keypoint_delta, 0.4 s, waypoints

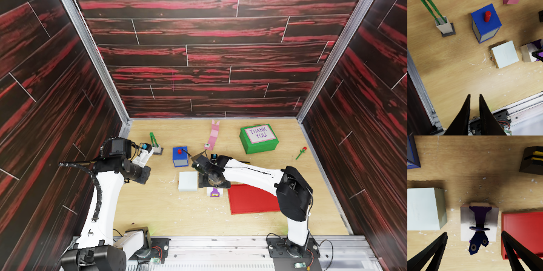R 37 807 375, -3 96 26, 100 3 -1, 94. L -249 692 364, 17 91 38, 93 -2 -37, 17. Camera 883, -1 77 64, 100 1 0

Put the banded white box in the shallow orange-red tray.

R503500501501503496510499496 L500499504500501500492500503
